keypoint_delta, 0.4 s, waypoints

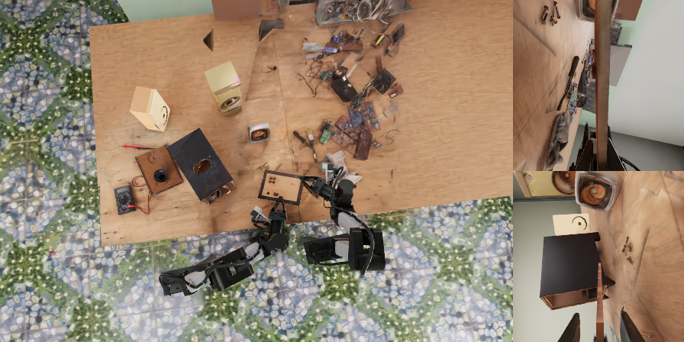R 197 1200 197, -83 25 51, 20 97 -14, 30. L 105 1208 113, 16 7 98, -20 -97 10, 7. Camera 1307, 0 98 19, 100 0 0

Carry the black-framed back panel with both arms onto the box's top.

R500499500506531496494473504 L500499500502508500499494501
